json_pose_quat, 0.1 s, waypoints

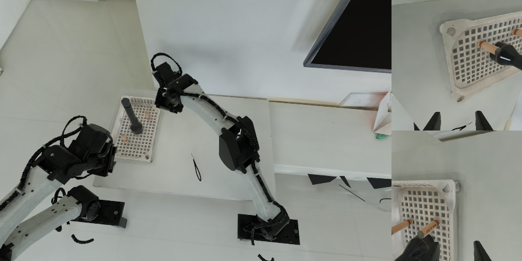R 404 104 93, 28 34 -90, -2 -93 -36, 35. L 164 239 122, 43 -13 -89, 89 -9 44, 36. Camera -98 -47 875, 46 2 -89, 9 -100 2
{"right": {"position": [0.404, 0.104, 0.093], "rotation": [0.180, -0.973, 0.036, -0.137], "gripper": 0.035}, "left": {"position": [0.164, 0.239, 0.122], "rotation": [0.198, 0.728, 0.645, 0.120], "gripper": 0.036}}

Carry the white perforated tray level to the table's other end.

{"right": {"position": [0.400, 0.095, 0.122], "rotation": [0.183, -0.972, 0.025, -0.143], "gripper": 0.036}, "left": {"position": [0.151, 0.237, 0.123], "rotation": [0.184, 0.747, 0.631, 0.099]}}
